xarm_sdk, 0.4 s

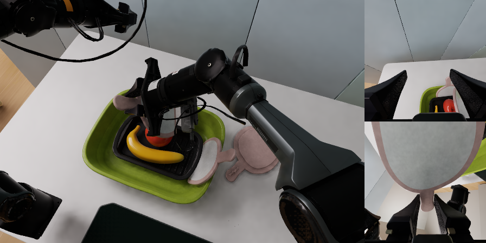R 268 156 223, -11 77 -63, -87 -38 -30, 32. L 416 253 326, 77 -10 -63, -7 -99 7, 94. Camera 24 -58 700, 44 17 -88, 35 -94 0
right.set_servo_cartesian([267.6, 155.8, 222.7, -154.4, 45.4, -47.7])
right.set_gripper_position(274)
left.set_servo_cartesian([415.8, 253.0, 325.9, 173.4, -50.7, 1.0])
left.set_gripper_position(799)

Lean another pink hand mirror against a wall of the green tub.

right.set_servo_cartesian([259.3, 225.3, 236.4, -158.6, 57.7, -57.5])
right.set_gripper_position(0)
left.set_servo_cartesian([415.7, 253.1, 325.6, 173.4, -50.6, 0.9])
left.set_gripper_position(798)
